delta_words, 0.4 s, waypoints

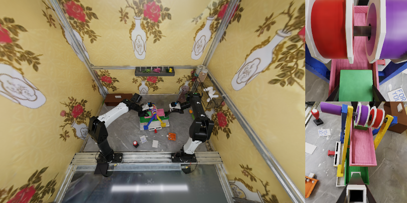R 160 647 451, -76 65 6, -12 -23 97, 22. L -51 695 452, 63 77 9, 15 -1 -99, 44. Camera 893, 0 76 65, 100 1 0

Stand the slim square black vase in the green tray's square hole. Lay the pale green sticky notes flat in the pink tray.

R right 4 down 1 near 2 tipaway 1 close 22 L left 2 down 1 away 2 tipaway 1 close 44
